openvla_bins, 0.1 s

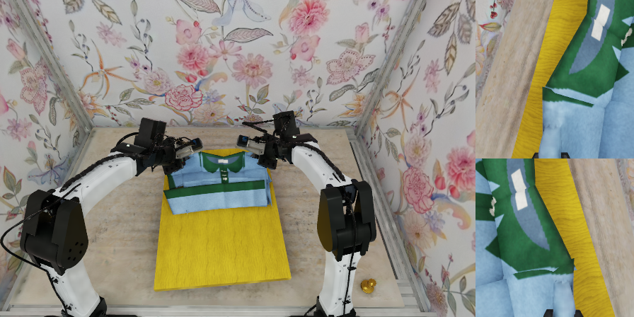R 55 -14 949, -52 10 85, 21 -95 24, 12. L -169 -7 928, 44 1 90, 32 93 -16, 12. Camera 877, 0 -64 -77

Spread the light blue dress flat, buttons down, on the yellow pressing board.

129 131 122 132 128 128 21 127 127 117 139 129 129 24
